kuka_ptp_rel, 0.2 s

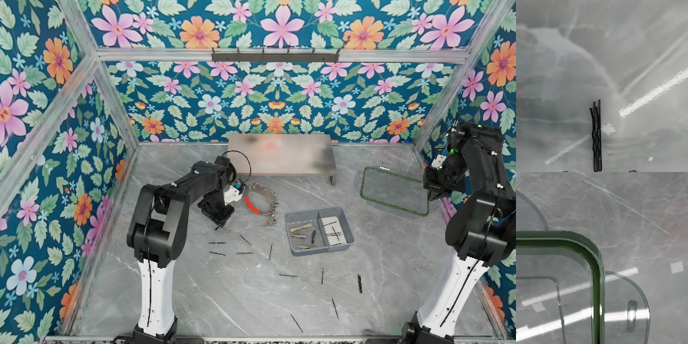R joints -21 123 120 -88 0 1, 384 -441 155, -3 1 -100, -34 -94 0, 1. L joints -16 119 86 -57 1 22, 368 198 31, -3 1 -100, -63 -78 1, 31. Camera -117 69 886, 63 0 -78, 0 -100 0

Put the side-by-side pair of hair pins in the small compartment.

R: GRIP(0.0)
L: PTP_REL {A1 -0.04, A2 0.30, A3 -0.37, A4 0.83, A5 -0.01, A6 -0.03}
L: GRIP(32.6)
